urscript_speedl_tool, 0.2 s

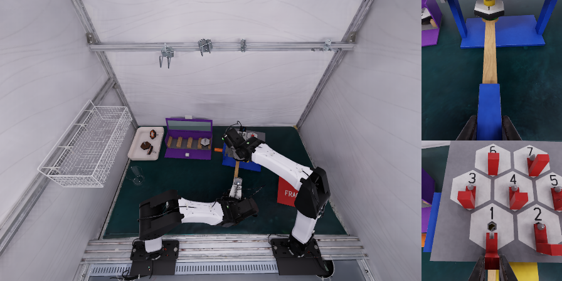R 143 683 533, 14 75 65, 98 0 -21, 15. L 110 781 357, 16 53 83, 97 6 -22, 20. Camera 887, 0 75 66, 100 0 0

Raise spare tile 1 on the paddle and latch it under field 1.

speedl(in_tool([0.006, -0.003, 0.004, -0.02, 0.05, 0.07]), a=5) # right
rq_move(233) # right
speedl(in_tool([0.001, 0.004, 0.000, -0.01, 0.00, -0.01]), a=5) # left
rq_move(229) # left
